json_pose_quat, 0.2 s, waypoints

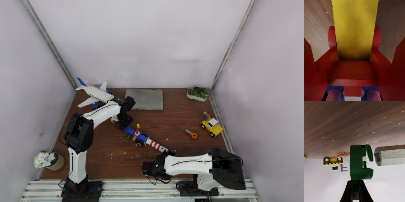R 156 -180 103, 69 -36 -63, 53 85 10, 11. L 335 109 61, -1 0 -100, 84 -54 -1, 52. Camera -120 -53 896, 63 -1 -78, -1 -100 1
{"right": {"position": [0.156, -0.180, 0.103], "rotation": [0.425, 0.267, 0.862, -0.076], "gripper": 0.011}, "left": {"position": [0.335, 0.109, 0.061], "rotation": [0.002, -0.876, -0.482, 0.002], "gripper": 0.052}}

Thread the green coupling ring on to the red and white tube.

{"right": {"position": [0.154, -0.191, 0.105], "rotation": [0.428, 0.251, 0.862, -0.105], "gripper": 0.000}, "left": {"position": [0.335, 0.112, 0.062], "rotation": [0.005, -0.874, -0.485, 0.002], "gripper": 0.038}}
